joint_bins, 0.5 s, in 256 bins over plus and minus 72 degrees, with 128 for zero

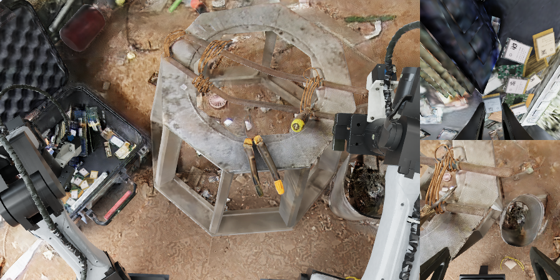R joints -14 77 99 -84 -7 -11, 276 -256 410, 48 0 -88, -2 -100 -1, 93. L joints 37 121 69 -46 0 56, 255 403 46, -12 -8 -99, -32 -94 11, 21. Camera -45 7 1096, 39 2 -92, 4 -100 0

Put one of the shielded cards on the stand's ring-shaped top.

128 128 128 128 128 128 255 126 110 146 93 129 125 50
